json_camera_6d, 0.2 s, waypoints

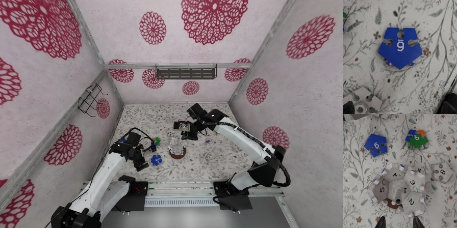R 68 135 626, -54 53 65, 3 -76 65, 30. L -167 288 663, 29 53 79, 41 68 -61, 93. Camera 799, 0 -64 -77
{"right": {"position": [0.068, 0.135, 0.626], "rotation": [-0.842, -0.365, -0.398, 0.026, -0.763, 0.646], "gripper": 0.030}, "left": {"position": [-0.167, 0.288, 0.663], "rotation": [0.865, -0.501, 0.019, 0.408, 0.681, -0.609], "gripper": 0.093}}

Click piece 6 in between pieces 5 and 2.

{"right": {"position": [0.068, 0.136, 0.628], "rotation": [-0.844, -0.366, -0.392, 0.028, -0.760, 0.649], "gripper": 0.030}, "left": {"position": [-0.156, 0.289, 0.673], "rotation": [0.821, -0.560, -0.110, 0.379, 0.680, -0.627], "gripper": 0.094}}
